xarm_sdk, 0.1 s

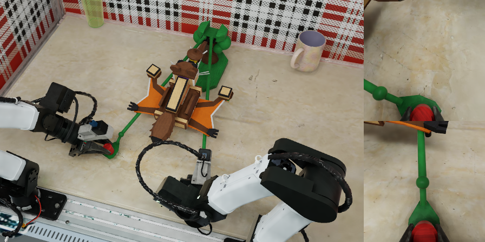R 163 -117 36, 83 12 -54, 13 -99 -1, 24. L 186 155 39, 21 -75 -62, -97 -11 -19, 24. Camera -397 -216 952, 62 17 -77, 27 -96 0
right.set_servo_cartesian([162.7, -117.3, 35.7, -179.0, -57.0, 6.9])
right.set_gripper_position(213)
left.set_servo_cartesian([186.5, 155.4, 39.3, -162.9, -49.3, -96.5])
left.set_gripper_position(213)

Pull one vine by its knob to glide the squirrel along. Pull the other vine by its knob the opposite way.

right.set_servo_cartesian([160.5, -115.3, 48.6, -179.6, -55.1, 8.3])
right.set_gripper_position(181)
left.set_servo_cartesian([183.4, 156.4, 51.1, -165.3, -48.9, -94.8])
left.set_gripper_position(183)
